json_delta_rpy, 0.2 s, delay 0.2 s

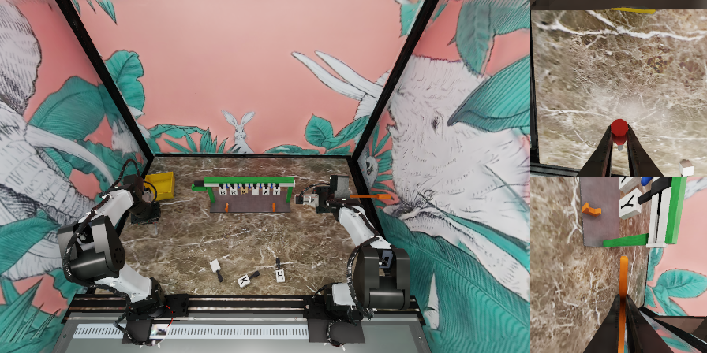R 381 -261 153, 64 29 -71, 74 0 67, 9. L 301 392 83, 14 2 -99, 30 -95 3, 18. Camera -118 -55 897, 63 -1 -78, 0 -100 1

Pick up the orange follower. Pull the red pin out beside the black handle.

{"right": {"position": {"x": 0.0, "y": 0.4, "z": 0.1}, "rotation": {"roll": -0.3, "pitch": 0.1, "yaw": 0.1}, "grip": 0.00}, "left": {"position": {"x": 1.2, "y": 0.7, "z": -12.8}, "rotation": {"roll": -0.1, "pitch": 0.0, "yaw": 0.2}, "grip": 0.00}}
